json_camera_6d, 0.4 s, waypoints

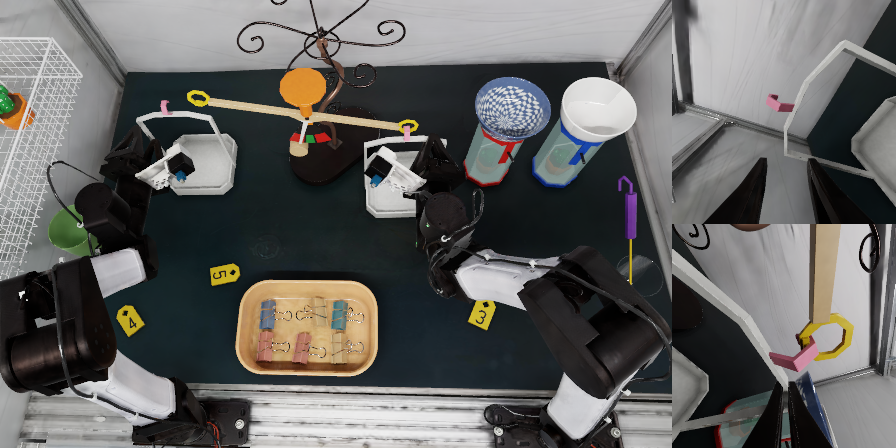R 163 -139 794, 5 -93 36, 31 -33 -89, 4. L -345 -152 839, 3 -92 40, 41 37 84, 38. Camera 876, -7 -39 -92
{"right": {"position": [0.163, -0.139, 0.794], "rotation": [-0.950, -0.155, -0.269, 0.307, -0.333, -0.892], "gripper": 0.004}, "left": {"position": [-0.345, -0.152, 0.839], "rotation": [0.914, -0.139, -0.381, 0.405, 0.372, 0.835], "gripper": 0.038}}

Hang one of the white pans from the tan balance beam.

{"right": {"position": [0.164, -0.139, 0.794], "rotation": [-0.950, -0.156, -0.270, 0.308, -0.332, -0.892], "gripper": 0.030}, "left": {"position": [-0.346, -0.169, 0.845], "rotation": [0.917, -0.142, -0.373, 0.399, 0.370, 0.839], "gripper": 0.038}}
